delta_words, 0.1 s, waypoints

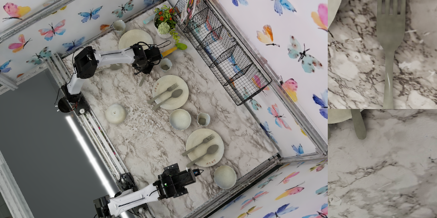R 64 1255 -27, 23 97 9, 34 0 -94, 89. L -106 1381 560, 3 99 13, 90 3 -43, 32. Camera 1445, 0 97 23, 100 0 0

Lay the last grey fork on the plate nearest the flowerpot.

R right 0 tipaway 0 open 1 L right 8 down 40 away 6 tipright 2 close 1
